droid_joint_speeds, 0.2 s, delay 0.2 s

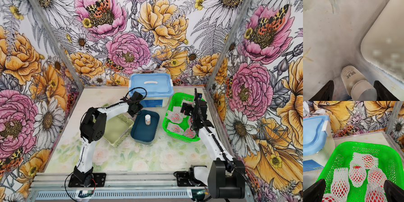R joints -1 68 44 -3 2 10, 385 -313 205, 89 -4 -45, -11 -99 -13, 92. L joints -33 126 97 -34 -12 -72, 465 54 43, 49 -6 -87, 59 -72 38, 63. Camera -142 -55 879, 64 -1 -77, -1 -100 1

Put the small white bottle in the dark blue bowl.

[0.00, 0.00, 0.00, 0.00, 0.00, 0.00, 0.00, 0.01, 0.00, 0.01, -0.01, 0.02, 0.00, 0.47]
